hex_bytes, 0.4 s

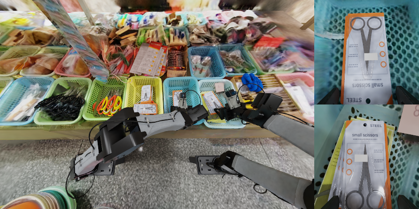R 377 502 238, -15 77 63, 93 -10 35, 75. L 139 540 258, 5 68 73, 100 -6 -1, 76. Camera 575, -1 89 46, 100 1 0

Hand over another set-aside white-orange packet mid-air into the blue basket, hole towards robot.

8028068038107F480C2F18728157967D98307DA2E5
